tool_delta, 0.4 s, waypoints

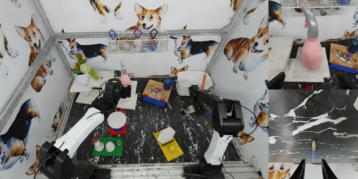R 442 846 504, 42 91 7, -15 -1 99, 30. L -85 581 528, 14 39 91, 99 0 -15, 91. Camera 884, -1 76 65, 100 1 0

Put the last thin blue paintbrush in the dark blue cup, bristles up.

R501502526500500500499 L500500500500500500501
